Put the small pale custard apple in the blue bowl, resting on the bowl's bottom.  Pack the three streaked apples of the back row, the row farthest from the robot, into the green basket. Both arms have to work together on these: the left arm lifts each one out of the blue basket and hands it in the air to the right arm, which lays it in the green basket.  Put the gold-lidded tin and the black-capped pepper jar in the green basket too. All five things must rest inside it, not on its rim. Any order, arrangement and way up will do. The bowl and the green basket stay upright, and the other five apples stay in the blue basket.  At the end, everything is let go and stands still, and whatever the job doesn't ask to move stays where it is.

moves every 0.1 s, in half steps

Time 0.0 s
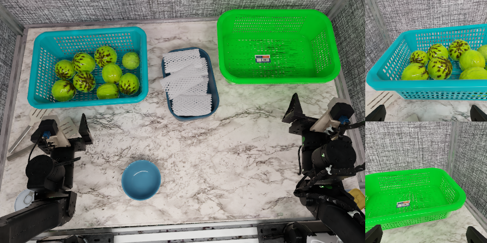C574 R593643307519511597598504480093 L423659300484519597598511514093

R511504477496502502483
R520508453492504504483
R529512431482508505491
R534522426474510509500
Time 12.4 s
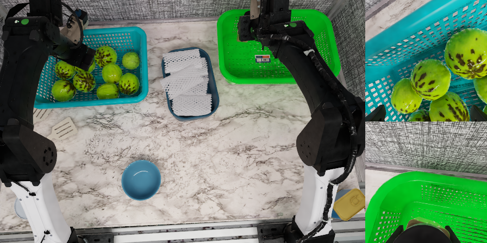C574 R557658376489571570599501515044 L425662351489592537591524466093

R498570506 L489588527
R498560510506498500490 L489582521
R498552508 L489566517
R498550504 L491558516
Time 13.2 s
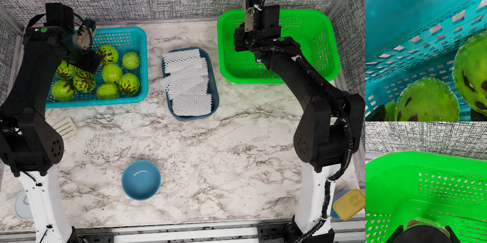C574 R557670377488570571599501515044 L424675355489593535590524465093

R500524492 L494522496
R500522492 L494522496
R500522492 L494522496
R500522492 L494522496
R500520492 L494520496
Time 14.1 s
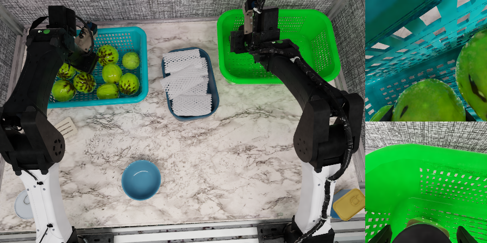C574 R557672376488570570599501516072 L424678354488594533590524464064

R502506496 L498498500500500498460
R502504498 L498500500500500498460
L500498500500500498460
R505484484 L502472498
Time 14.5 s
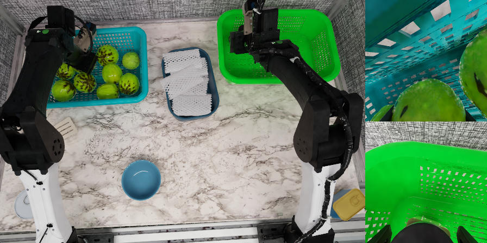C574 R557673376487570570599501516072 L423678354488594533590524464064

R507466470 L502444498502500500490
R508442458 L504418496506500500490
R508400460 L508406492508500500490
R506366464512502501500 L523406481506498492490
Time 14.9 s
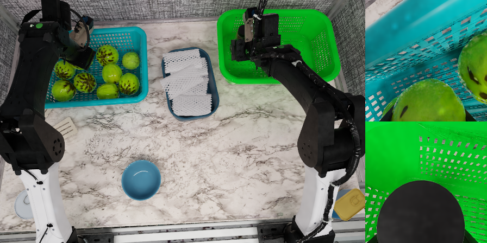C574 R558673369488574566599501516072 L423672354488593534590525465064

R506364464512502503500 L535388478509498486490
R498384456510498504500 L553378475511498479490
R490406451508494506500 L568374471511496471490
R475428443509488510500 L584390464510496466490
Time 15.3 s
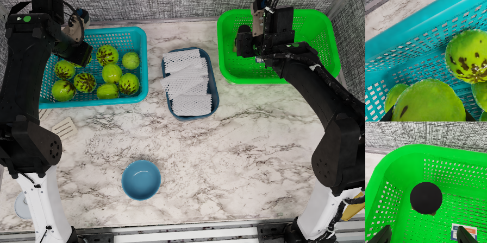C574 R558660364486571569598502517072 L427661352495594535593518467064

R461434440513484515500 L598408459508496464490
R451434439517480519520 L606426453502498462490
R445424447523480521520 L606438453498498462490
R442420451527480523511 L604448455496496460490
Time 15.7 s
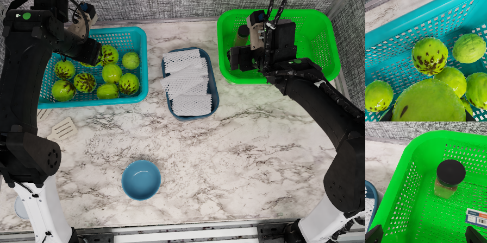C574 R552658352475569568596508526092 L440654347509593535594503467064

R442418453529480525500 L603454449490496459490
R442420453529480527500 L603454445486496459490
R444422453529480527500 L605450447486496459490
R444422451527480527500 L605448445482496459490
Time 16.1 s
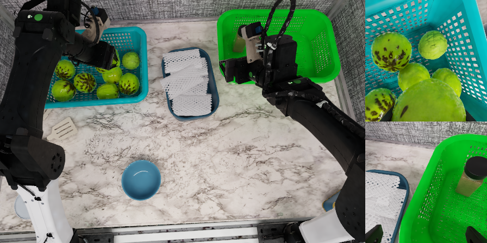C574 R545655343462561570592516537092 L453654340524593527594485470064

R444424449527480527500 L607444445482496459490
R445424447527478527500 L607442445480496459490
R445428445527478527500 L607452443476496459490
R447430445527480527500 L605458443472496459490
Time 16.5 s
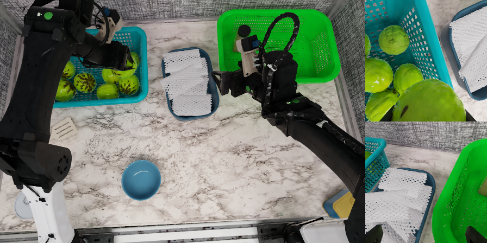C574 R537652333449551569585522547092 L467648335539590519590467473064

R447432443527480527500 L605466443468496458490
R447434443527480529500 L605476445464496458490
R449432443527480529500 L605486443462496458490
R451434443527480529500 L605488443460494458490
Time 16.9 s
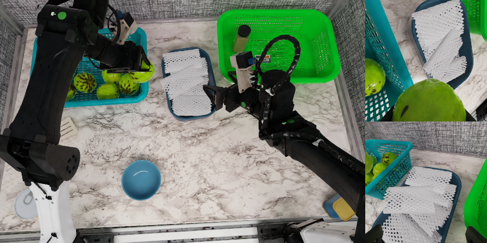C574 R530651323437541566578527557092 L480646329554584509584449480064

R453434444527480529500 L605486443462494458490
R466436462523486523500 L578486458472496469490
R470438466523486523500 L572480464478496469490
R473440471523488521500 L568470471484494469490
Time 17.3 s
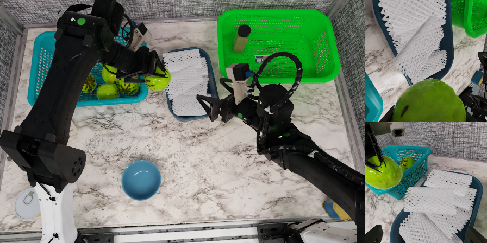C574 R525649316429531563570529565092 L491648324564577498576436491064

R476448467521488521500 L564472471483496471490
R477448471519486521500 L564458471487496471490
R481446477519488521500 L559444477494498470490
R483448481519488519500 L549448476493498472490
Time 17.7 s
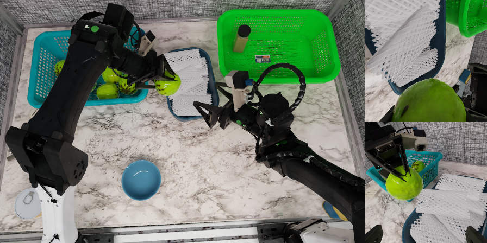C574 R522647312424523560564530570092 L497650322571570494571429500064

R485456481515490517500 L543448478495498474490
R487464485513492513500 L535448480499498478490
R489470485511492513500 L535446480499498476490
R489476485511490515500 L535446480497500474490
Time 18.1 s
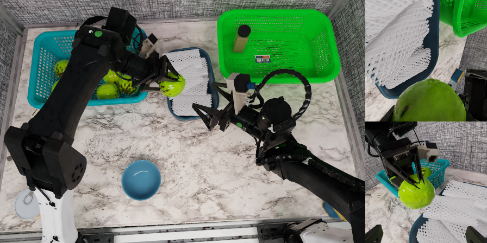C574 R521644310420516558560529574092 L500650321575565493566425504064

R489480483511488515500 L537446480495500472490
R491482486509488514500 L535450480497500474490
R493478490507492510500 L529450479499500480490
R496476496508496508500 L525446481503502484490
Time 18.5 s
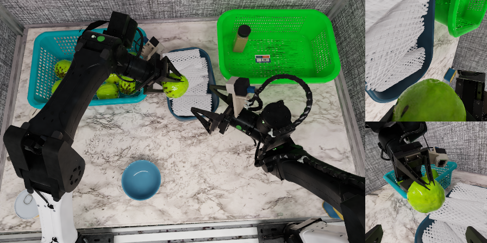C574 R519644308417511554555530578092 L502650320580560493561421508064

R500478498506498506500 L521444483505504486490
R500484500 L519446481505504488490
R502488500 L517448481503504488490
R502490500 L517450481503504488490
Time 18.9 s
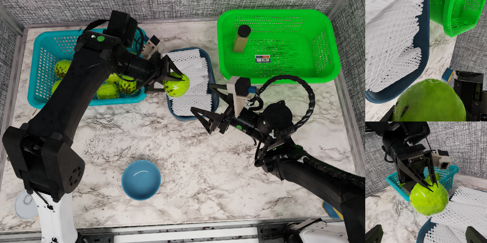C574 R519642308416508554554529579092 L503648320581558493559419508064

R502494500 L515456483502504490490
R500494500 L509472488502502494490
R500496500 L504492494
L500508500
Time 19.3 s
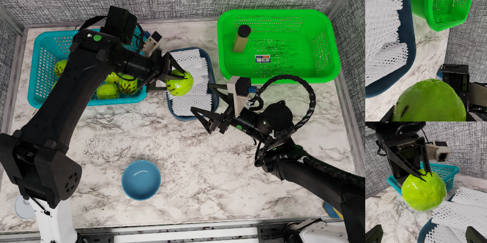C574 R519642308416508554553530579092 L505642318583555493555417505064

L498512502
L498510502
L498510502
L498508502
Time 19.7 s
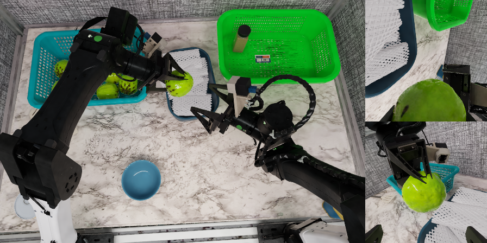C574 R519642308416508554553530579092 L505642318583555493556417506064

L498506502
L498506502
L498506502
L498504502
L500504502
L500504502
L498504502
L498504502
L500504502
L500504502
L500504502
L498504502
R479498513 L498504502
R459494528
R440494541498502500500
R433504549
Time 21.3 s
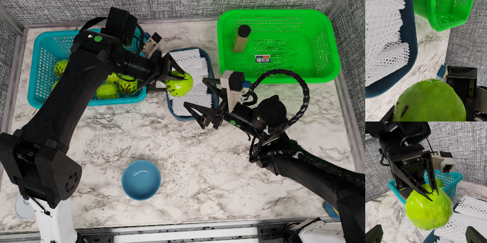C574 R513638311415505553552528581092 L505643318583555493556417506064

R442520547492504498500
R450528546490504496500
R458526540492504496500
R462522534494504498500
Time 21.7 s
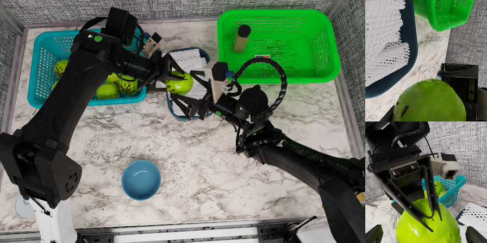C574 R505639316416506553553529580092 L505643318583555493556417506064

R469522526494504498500
R473522523494502498500
R481520517494502498460
R487518513494502498460
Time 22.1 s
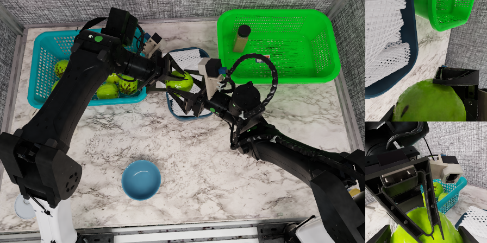C574 R503640319416507554553529579070 L505643318583556493556417506064

R490518509496502498460
R490516507496500498460
R490516507496500498460
R490516507496500498460
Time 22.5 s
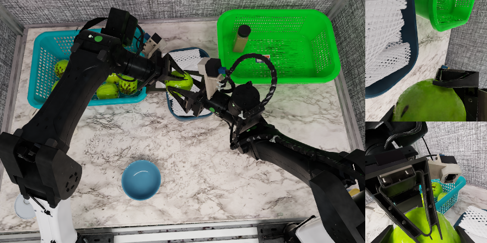C574 R503640319416507554554529579066 L505643318583556493556417506064

R492516508 L502498500500500500531
R494516504 L504498498500502500531
R498514502 L506496496500502500526
L504496498
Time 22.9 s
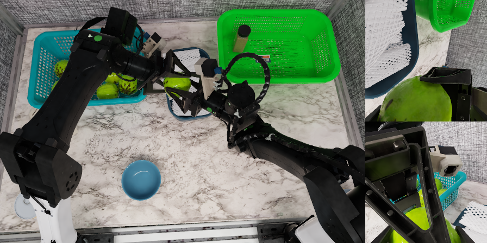C574 R501643320417510554554530578066 L505643318583556493556418506092

R500490500 L502498498
R500492500 L502498498
R528496497 L480484499
R554502495 L458470500
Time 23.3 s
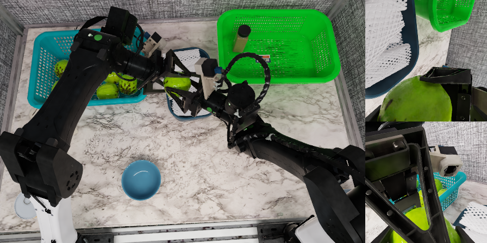C574 R502643320417509554554531578066 L504643318582556492557418505092

R574508504498500498490 L436464507500498502500
R585512512494502496490 L421464514500494504500
R577500524490504492490 L413490528499486514500
R569494523487506487490 L414518532499480524500
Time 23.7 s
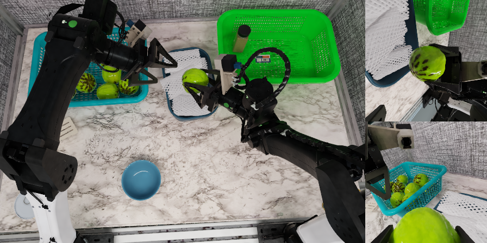C574 R514647324420514558559533574066 L496636321582557497557418503092

R565496529481508483490 L418538536498476534500
R564494535477510481490 L416542542500472538500
R568498537475512479490 L413540550504468538500
R570506536471512479490 L407540553504466540500
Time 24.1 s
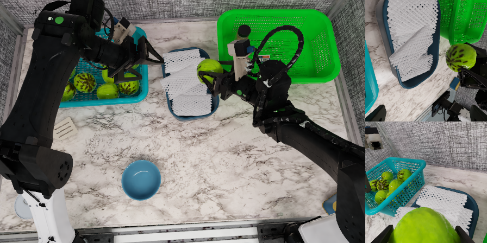C574 R526647333427529562568536563066 L485640327571570507570429509092

R573512532469514478490 L407540557506464540500
R575512532469514476490 L407538557508464540500
R577518532467516476490 L405540561508464540500
R578526534467516476490 L405540561510464541500
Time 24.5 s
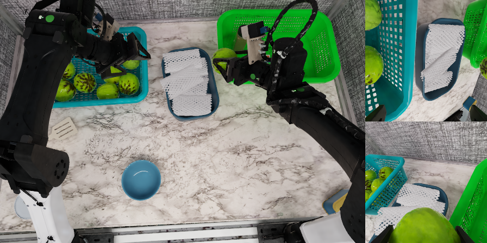C574 R536645341436543564577537552066 L474645334555581518580442516092

R578542534463518474490 L401542561510462541500
R579556530459518474490 L401542559510462541500
R579558528459518474490 L399546557510462541500
R579554524461516476490 L401552555508462540500
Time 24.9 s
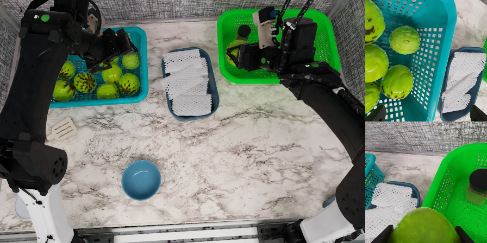C574 R548649349449559562586535538066 L463649341537588530586456524092

R560542511471512483490 L420546542504468530500
R552540505471510483490 L426542536504470530500
R546538502473510485490 L428538532505470528500
R546530510475510485490 L430536531507472528500
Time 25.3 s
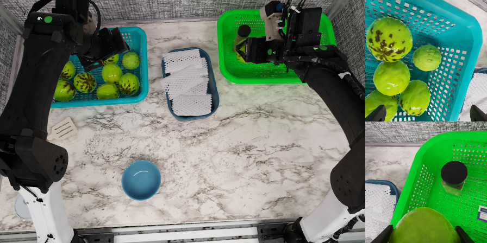C574 R555652353458570558591532527066 L456653346522591535589466532092

R540530506477510485490 L434536529505472526500
R540530502477510487490 L441532525505472524500
R534528498477508487490 L447526521505474522500
R530526498479508489490 L451522518505476522500
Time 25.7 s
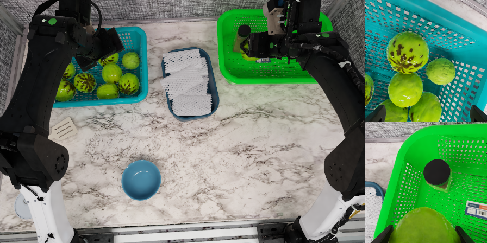C574 R559654355466577553594528520066 L451656348510592538589474538092

R524522493482506491490 L459520514505480518500
R524522493482508491490 L461520514505478520500
R526522495481510489490 L459522512505476522500
R528520499479512489490 L461518514507474524500
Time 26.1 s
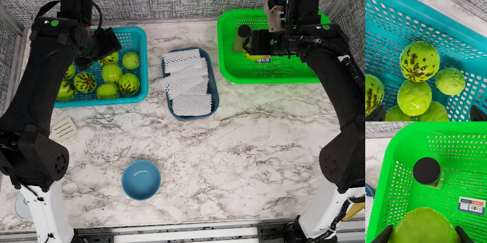C574 R562655357471582550596524515066 L447658350500591541588480544092

R522520495480510491490 L467520510505478520500
R517522487482506493490 L474516509503482516500
R513520483486504497490 L476516507503486510500
R509516486490502500490 L478514505502488508500
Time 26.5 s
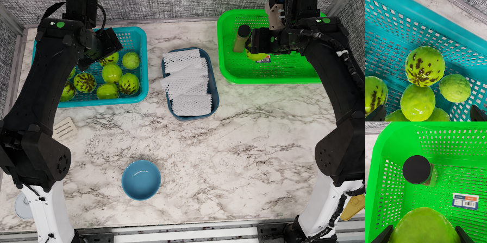C574 R563656356476585546597522511066 L446659350494591542587484547092

R508512492492502500490 L480512505502488506500
R506512494494502500490 L480510503502490506500
R504510496 L484510503502492504500
R504508496 L488510501500494504500
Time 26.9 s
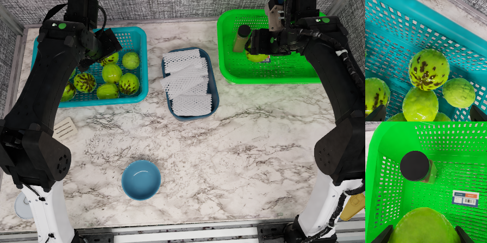C574 R564657356476586544597522510066 L444660351490590542586486550092

R504504498 L492502502
R504504498 L496498502
R502504498
hold
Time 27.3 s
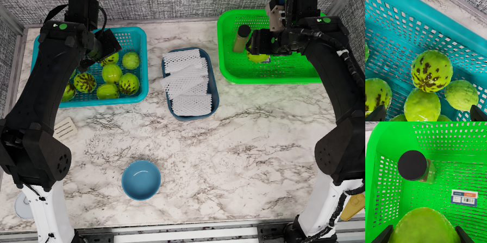C574 R564657356476586544597522509066 L443660351489590542585487551092

L502496502
R498504498
L502496502
R498504498 L500496500
R498504498
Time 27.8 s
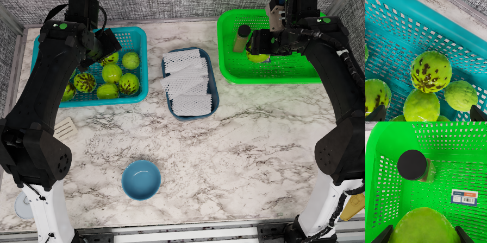C574 R564658355476587544597522509066 L443660351489590542585487551092

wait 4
R500496502
R500496502
R500496502
hold
hold
R498520508504498500490 L501518516504504498500
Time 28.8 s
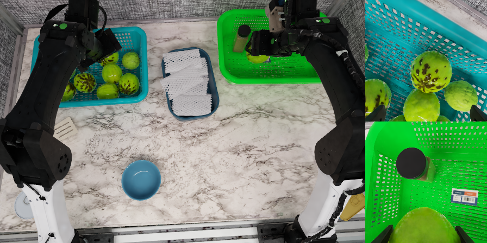C574 R564658355476587544597522509066 L443660351489590542585487551093

R495542516506498500490 L500538534506506496500
R495564514506498502490 L502558546506512494500
R495570514506498502490 L500580548504516494500
R497568514506498502490 L496580544502514496500
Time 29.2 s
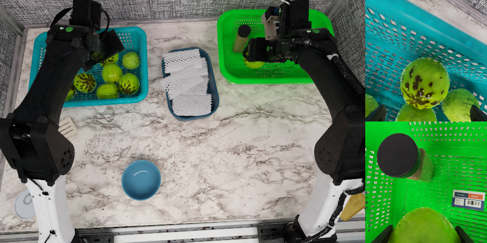C574 R564666356476587544597522509066 L444666355492590544587484548093

R495562516506498502490 L494566542504510496500
R495548516506498502490 L496552536504508498500
R493540514506498502490 L498540536506506498500
R496532506502498502490 L497528528504504498500
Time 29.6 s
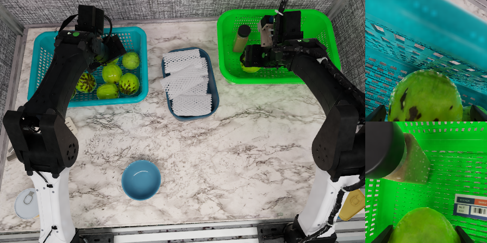C574 R564676357476586545597522509066 L444677359494590543588484545093

R496530498498498502490 L495522518502504498500
R496522496 L493516512
R496516496 L494512510
R496514496 L496510510
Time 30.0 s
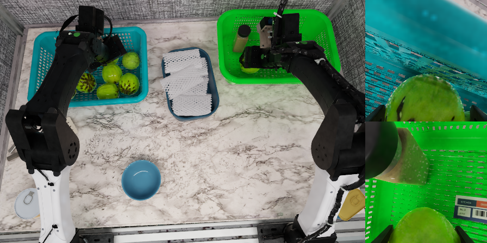C574 R564677357476586546597522510066 L444678360495590543588484544093

R498514494 L496510510
R496516494 L496510510
R496514494 L496510510
R498514494 L496508508
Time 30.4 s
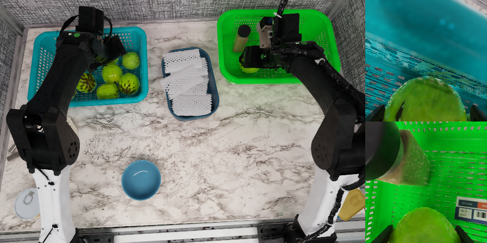C574 R564677357476585546597522510066 L443679360495590543588484544093

R500514492 L498504506
R500514492496500500521 L500498506502500500460
R498514492496500500521 L502496504502500500460
R500514492496500498519 L502498502500500500460
